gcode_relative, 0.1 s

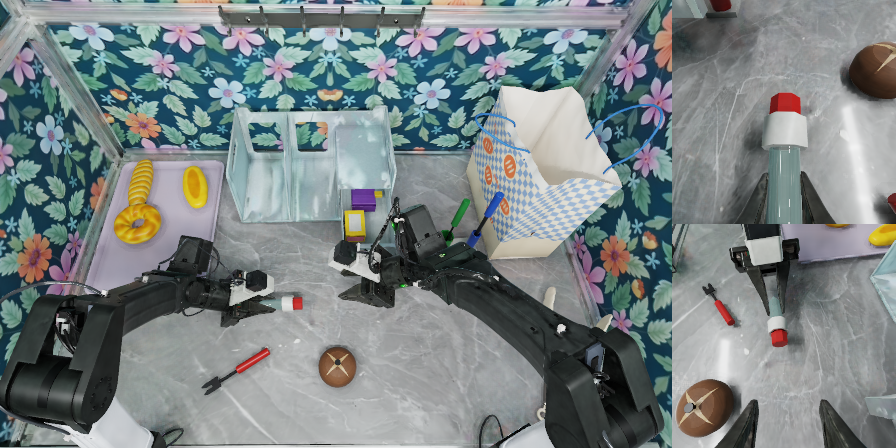R 302 -34 141, 7 76 -65, 99 -11 -2, 46. L 297 128 47, 5 -83 -56, -100 -6 -1, 22. Camera -5 -2 853, 53 -1 -85, 0 -100 1

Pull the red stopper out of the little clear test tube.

T1 G91 G1 X-3.5 Y1.0 Z-21.3 A0.4 B0.3 C-0.1 S45.7
T2 G91 G1 X3.9 Y-6.1 Z-4.8 A0.2 B0.0 C-1.7 S10.0
